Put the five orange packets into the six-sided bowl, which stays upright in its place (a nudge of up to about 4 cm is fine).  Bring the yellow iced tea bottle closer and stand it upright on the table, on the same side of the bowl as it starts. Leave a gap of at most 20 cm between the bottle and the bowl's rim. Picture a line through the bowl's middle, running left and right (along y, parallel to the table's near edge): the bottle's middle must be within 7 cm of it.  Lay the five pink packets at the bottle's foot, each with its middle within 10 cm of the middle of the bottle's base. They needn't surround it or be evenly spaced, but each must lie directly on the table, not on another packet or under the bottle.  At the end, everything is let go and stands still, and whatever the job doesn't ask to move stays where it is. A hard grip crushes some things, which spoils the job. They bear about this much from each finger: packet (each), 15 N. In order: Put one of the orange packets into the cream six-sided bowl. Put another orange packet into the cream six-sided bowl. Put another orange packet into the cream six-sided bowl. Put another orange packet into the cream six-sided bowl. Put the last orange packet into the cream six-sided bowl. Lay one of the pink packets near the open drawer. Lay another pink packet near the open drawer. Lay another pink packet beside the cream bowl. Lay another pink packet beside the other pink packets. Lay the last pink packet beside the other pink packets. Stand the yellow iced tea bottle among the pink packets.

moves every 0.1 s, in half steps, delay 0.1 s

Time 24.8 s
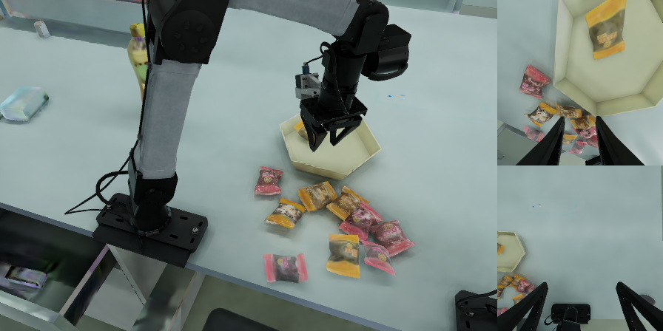C547 R633561353514589543595500470094 L536615367495600499594505533044

L526482329500560490500
L524484327500560490500
L521506349500552492500
L519528366498544492500
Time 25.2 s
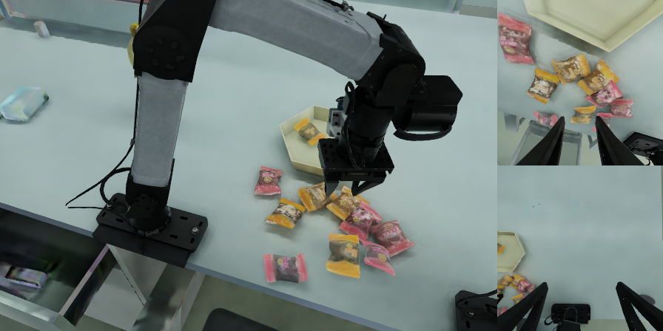C547 R633561353514589543595500470094 L539615338496600501600504499044

L516546416499528494500
L512562456499514496500
L508548484499506496500
L512528489499504494500
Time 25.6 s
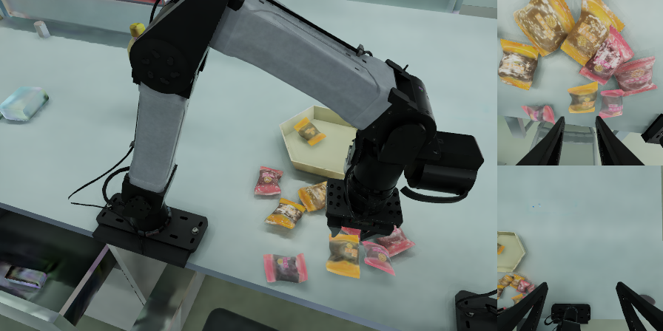C547 R633561353514589543595500470094 L539622324496600501599504483044

L514508490499502494500
L511504493
L505502495
L504502493
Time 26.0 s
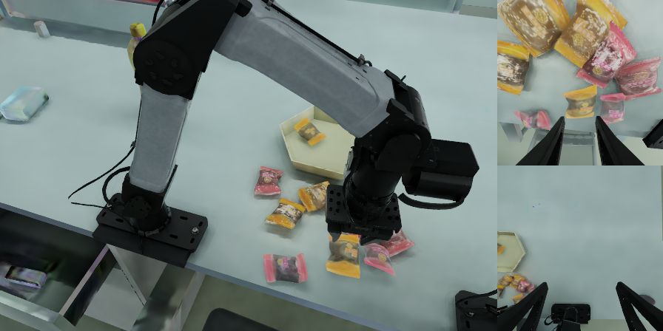C547 R633561353514589543595500470094 L540624324498600501599502483044

L502500493
L502500493
L503500495
L503500495
L501500496
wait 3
